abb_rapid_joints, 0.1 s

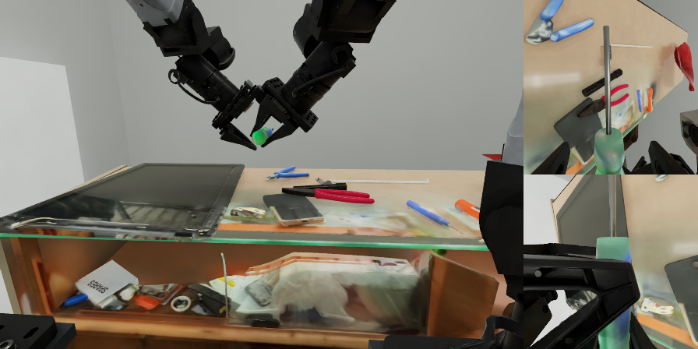R joints 20 94 62 -22 -30 42, 354 -16 136, 31 64 -70, -10 -72 -69, 25. L joints -18 111 83 -31 39 -30, 408 -18 138, 18 -72 -67, -8 -69 72, 74. Camera -140 -53 205, 96 7 -27, 7 -100 -1
T_ROB_R: MoveAbsJ [19.6,93.6,61.7,-22.2,-29.6,42.1], vmax, fine, tool0;
T_ROB_R: g_MoveTo 24.9;
T_ROB_L: MoveAbsJ [-18.4,111.1,83.2,-31.3,39.0,-29.8], vmax, fine, tool0;
T_ROB_L: g_MoveTo 73.8;

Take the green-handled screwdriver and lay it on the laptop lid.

T_ROB_R: MoveAbsJ [19.6,93.6,61.7,-22.1,-29.6,42.1], vmax, fine, tool0;
T_ROB_R: g_MoveTo 0.0;
T_ROB_L: MoveAbsJ [-18.5,111.2,83.5,-31.3,37.8,-29.7], vmax, fine, tool0;
T_ROB_L: g_MoveTo 36.6;
